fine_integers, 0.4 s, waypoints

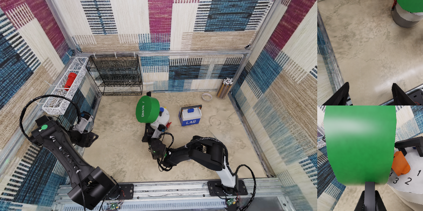R 314 123 152, 96 29 -1, 23 -75 -62, 12. L 216 398 260, 52 -24 -82, -42 -91 0, 67. Camera -113 60 882, 63 -1 -78, -3 -100 -1
31428,12279,15181,-18289,3399,-16382,1234,21581,39787,26024,28165,-6147,8769,6660

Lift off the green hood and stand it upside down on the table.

29017,15351,15181,-19388,-5410,-21400,0,21542,39806,26053,28151,-6113,8872,6768
